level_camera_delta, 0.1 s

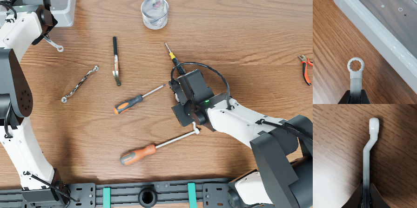R 74 824 284, -21 92 34, 85 0 52, 8. L -399 745 524, -51 76 40, 60 -1 80, 10. Camera 841, -1 94 34, 100 2 0

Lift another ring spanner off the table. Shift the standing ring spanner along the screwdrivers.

R494498511499499501492 L500500500500500500490
